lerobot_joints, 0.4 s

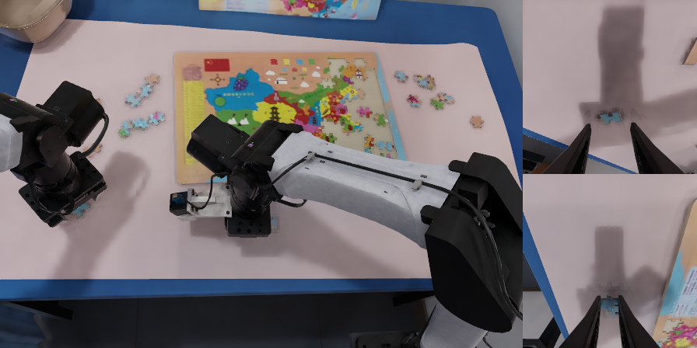R joints 50 112 77 -54 -2 -39, 228 -59 31, -1 4 -100, 100 -2 -1, 25. L joints -26 101 61 -52 1 -68, 259 211 24, -3 0 -100, 67 -74 -3, 53. Camera 15 0 700, 41 -13 -90, -5 -99 12
{"right_j1.pos": 49.8, "right_j2.pos": 111.9, "right_j3.pos": 77.3, "right_j4.pos": -54.0, "right_j5.pos": -2.1, "right_j6.pos": -39.5, "right_grip.pos": 26, "left_j1.pos": -26.0, "left_j2.pos": 100.9, "left_j3.pos": 60.9, "left_j4.pos": -51.8, "left_j5.pos": 0.6, "left_j6.pos": -68.5, "left_grip.pos": 56}

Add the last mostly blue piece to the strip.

{"right_j1.pos": 50.6, "right_j2.pos": 113.4, "right_j3.pos": 78.0, "right_j4.pos": -52.1, "right_j5.pos": -3.6, "right_j6.pos": -39.7, "right_grip.pos": 20, "left_j1.pos": -25.4, "left_j2.pos": 98.7, "left_j3.pos": 59.6, "left_j4.pos": -51.2, "left_j5.pos": 0.7, "left_j6.pos": -82.0, "left_grip.pos": 56}
